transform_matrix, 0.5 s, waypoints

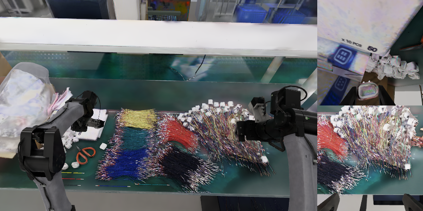R 276 -355 303, 46 -1 -89, -1 -100 1, 92. L 418 403 112, 16 57 -81, -95 -13 -28, 33. Camera -70 -17 820, 68 0 -74, 2 -100 2
right matrix: 0.886 -0.015 0.463 0.276 -0.010 -1.000 -0.013 -0.355 0.463 0.007 -0.886 0.303; gripper: 0.092
left matrix: 0.262 -0.952 0.158 0.418 -0.813 -0.129 0.568 0.403 -0.520 -0.277 -0.808 0.112; gripper: 0.033

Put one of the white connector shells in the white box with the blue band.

right matrix: 0.886 -0.015 0.463 0.276 -0.009 -1.000 -0.013 -0.355 0.463 0.007 -0.886 0.303
left matrix: 0.060 -0.985 0.163 0.470 -0.708 0.073 0.702 0.418 -0.704 -0.157 -0.693 0.133; gripper: 0.030
